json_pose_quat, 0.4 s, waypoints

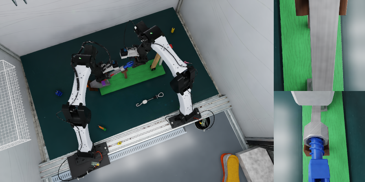R 384 -99 202, -7 58 -81, 99 -4 -12, 53. L 381 54 136, -13 -42 -90, -99 6 12, 28. Camera 9 12 1093, 23 -8 -97, -34 -94 0
{"right": {"position": [0.384, -0.099, 0.202], "rotation": [0.249, -0.699, -0.646, -0.180], "gripper": 0.053}, "left": {"position": [0.381, 0.054, 0.136], "rotation": [0.200, 0.677, -0.700, 0.108], "gripper": 0.028}}

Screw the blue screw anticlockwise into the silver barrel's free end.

{"right": {"position": [0.385, -0.093, 0.204], "rotation": [0.236, -0.698, -0.649, -0.190]}, "left": {"rotation": [0.195, 0.678, -0.701, 0.108], "gripper": 0.000}}
